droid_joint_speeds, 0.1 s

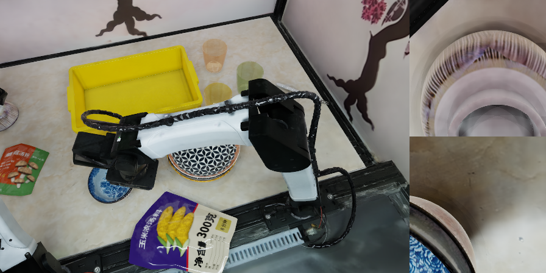R joints 69 114 89 -52 5 91, 170 87 75, 17 17 -97, -37 -90 -22, 45. L joints 14 141 128 -64 -9 -31, 509 462 61, 19 23 -96, 73 -68 -2, 69. Camera -112 -12 711, 48 -15 -87, -29 -96 0

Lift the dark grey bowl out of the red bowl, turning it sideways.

[0.00, 0.00, 0.00, 0.00, 0.00, 0.00, 0.56, 0.00, -0.01, -0.03, 0.02, 0.00, 0.00, 0.24]
